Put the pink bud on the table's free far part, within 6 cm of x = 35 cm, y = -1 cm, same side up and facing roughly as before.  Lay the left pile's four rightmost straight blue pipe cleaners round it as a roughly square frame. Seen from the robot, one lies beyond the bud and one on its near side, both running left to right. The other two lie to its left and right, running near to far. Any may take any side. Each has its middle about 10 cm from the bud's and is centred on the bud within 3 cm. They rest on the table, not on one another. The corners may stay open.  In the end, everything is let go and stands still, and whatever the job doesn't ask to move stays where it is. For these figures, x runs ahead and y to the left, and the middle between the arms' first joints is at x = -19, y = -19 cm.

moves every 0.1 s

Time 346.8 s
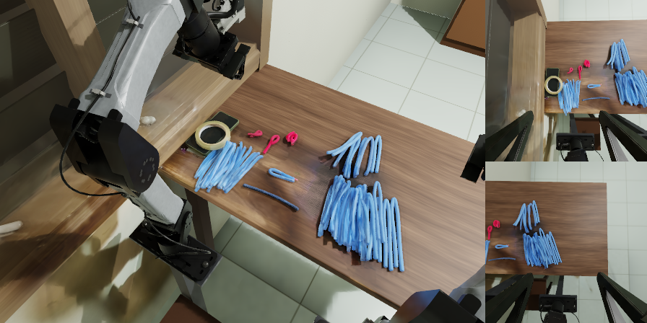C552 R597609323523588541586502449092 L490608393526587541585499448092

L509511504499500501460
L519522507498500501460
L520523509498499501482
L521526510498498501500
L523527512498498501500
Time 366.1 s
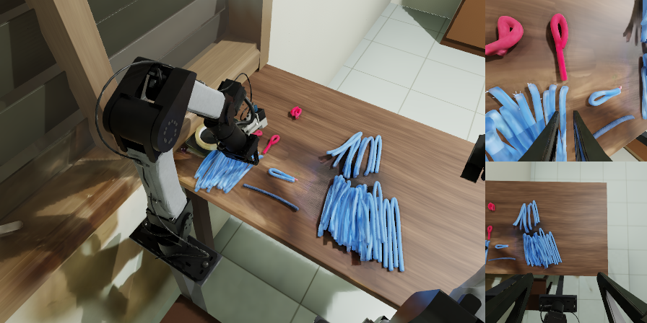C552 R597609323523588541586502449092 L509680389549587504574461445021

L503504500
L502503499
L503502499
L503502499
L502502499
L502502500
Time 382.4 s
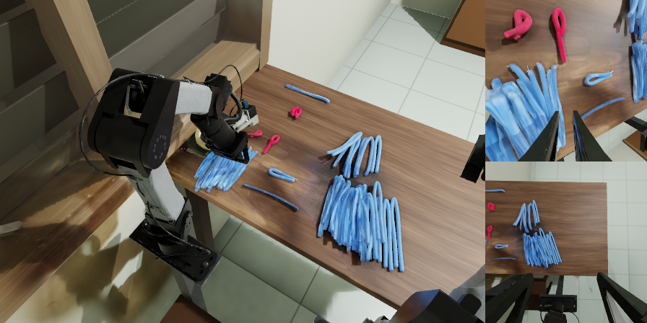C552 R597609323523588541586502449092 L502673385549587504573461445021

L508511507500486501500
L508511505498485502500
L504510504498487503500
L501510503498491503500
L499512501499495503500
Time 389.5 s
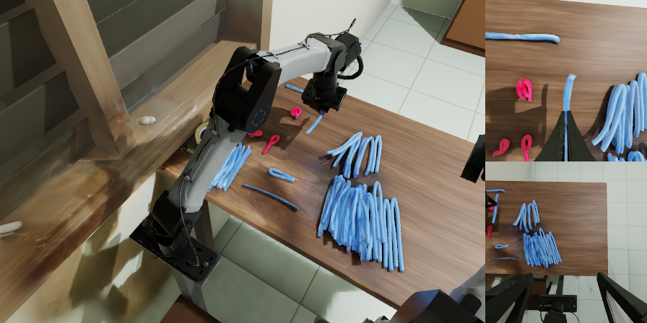C552 R597609323523588541586502449092 L558669425519595524588494453004

L526502518500500493497
L524503518500500493497
L517508514499501494497
L513506512499501494497
L511501512500501493497
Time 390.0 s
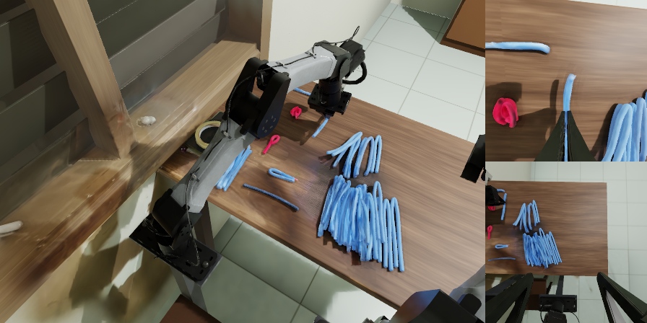C552 R597609323523588541586502449092 L564677429521595523588492453004

L510499511501500494497
L508497508500500495497
L506496507500500495497
L506495508501500495497
L506494507501500495497
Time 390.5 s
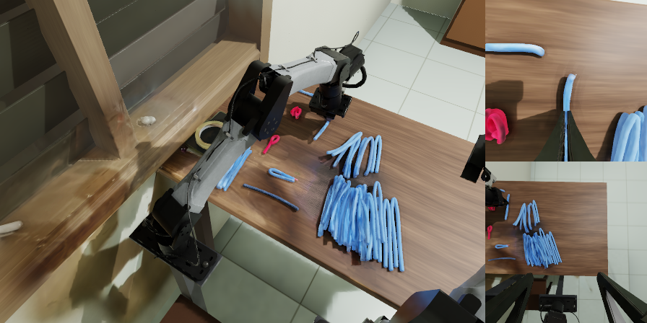C552 R597609323523588541586502449092 L566680430522595523588491453004

L503497505500500496497
L502499505500500496497
L501503503499500497497
L499503502
L500501502499500497497
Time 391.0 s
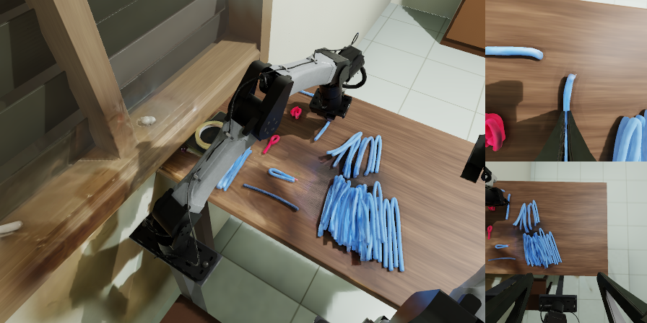C552 R597609323523588541586502449092 L567681431523594524588490453004

L500500502499500497525
L499499501498500498525
L498496502499500498516
L496496504
L495497504
L496497504
L495497504
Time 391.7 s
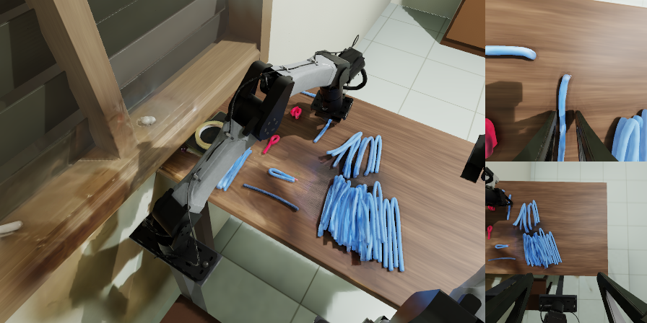C552 R597609323523588541586502449092 L568682430525594523587488452028

L496497504
L496497504
L497497502
L501497499
L502497498
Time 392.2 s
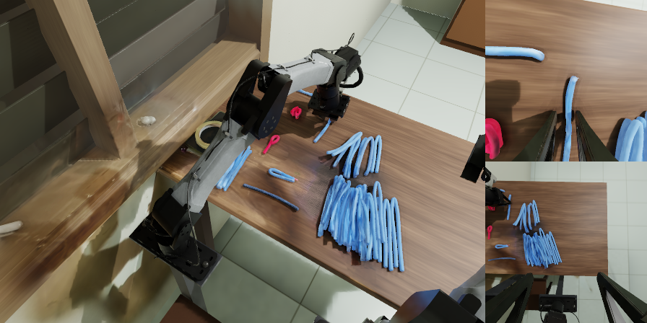C552 R597609323523588541586502449092 L566682432526594523588487453028

L502497498
L502497498
L502497498
L502497498
L502497499
L501497499
L501497500
L501498500
L498490496
L496482492
L493468487
L493455485
L490442485502500496493
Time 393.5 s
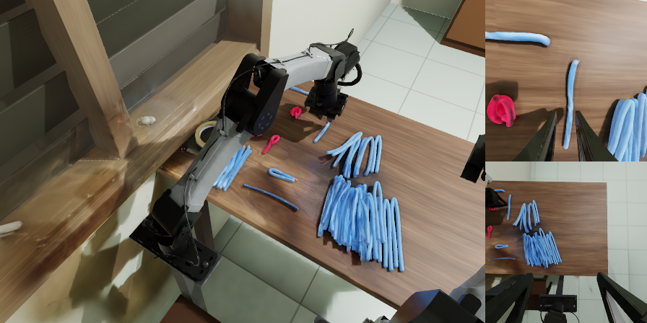C552 R597609323523588541586502449092 L562675426523595520588488453026

L487436486502500496493
L480451485501500495495
L474468483500500494500
L470482481499500494500
L478489489499500494500
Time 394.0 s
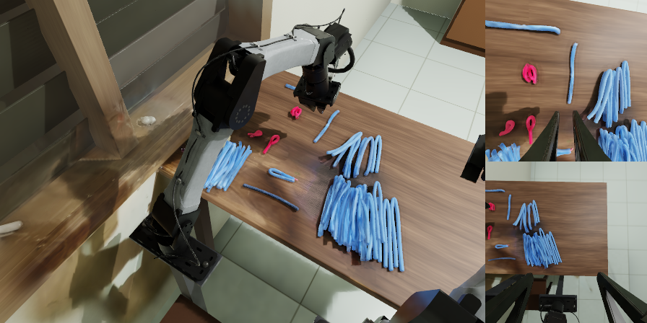C552 R597609323523588541586502449092 L551660418525595520588486454021

L477492489499500493500
L475494485499501493500
L469495480498501493500
L479492488499501493500
L479493488499501492500
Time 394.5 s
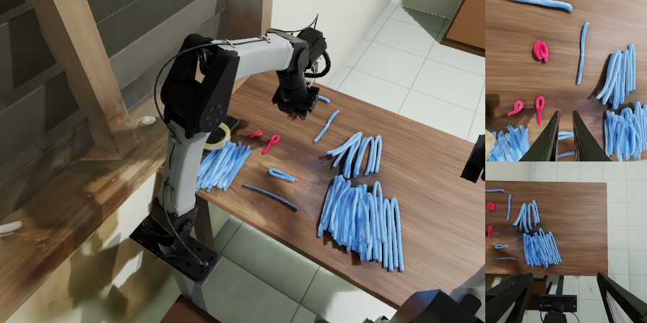C552 R597609323523588541586502449092 L539659410529594518587482455021

L476496485499501492500
L469498480498501493500
L479495487499502493500
L480495488500502493500
L477497485499502492500
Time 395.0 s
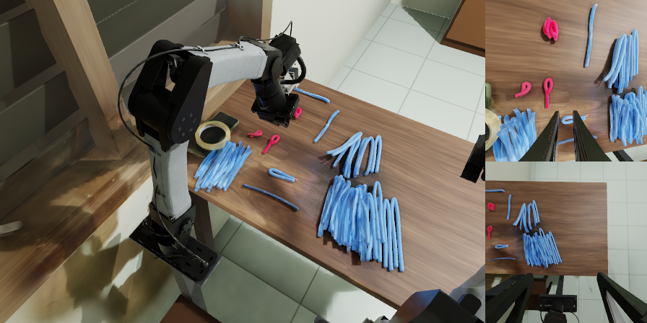C552 R597609323523588541586502449092 L526659402533593516587477456021

L470498481498502492500
L480496488500502493500
L482497487500502493500
L478500484499502493500
L471501481499502492500
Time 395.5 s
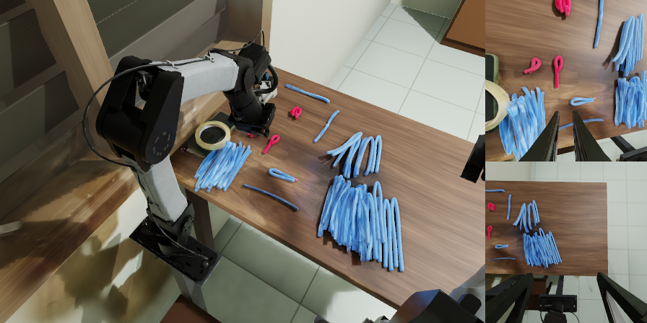C552 R597609323523588541586502449092 L513659394537592514586471458021

L480499487500502493500
L483506487499503493500
L483515486498503493500
L481518486498503493500
L487514490499503493500
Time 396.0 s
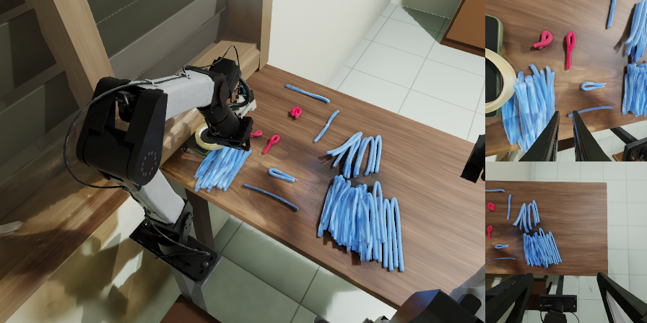C552 R597609323523588541586502449092 L502664387541591511585467460021

L496512495501503493500
L501512499501503494500
L503512500501503495500
L504510502500502496500
L503510502500501496500
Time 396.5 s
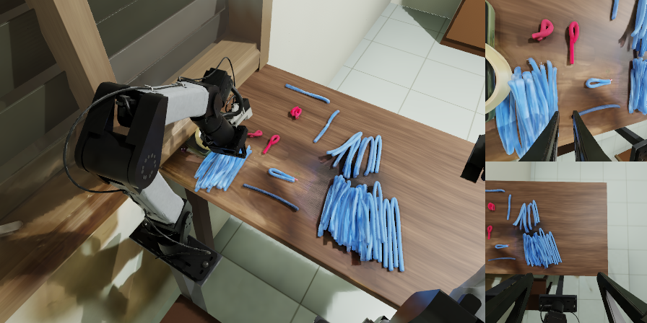C552 R597609323523588541586502449092 L500669386544589512583465457021

L503511502499501496500
L502512501498501497500
L503512501498501497500
L503510501499500497500
L503507501499500497500
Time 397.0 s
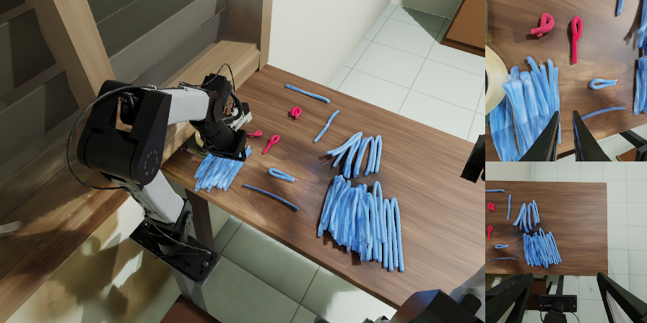C552 R597609323523588541586502449092 L500672386544589512583464457021

L503504501499500497500
L503503502499500497500
L503503502499500497500
L503503503499500497500
L503502501498500497500
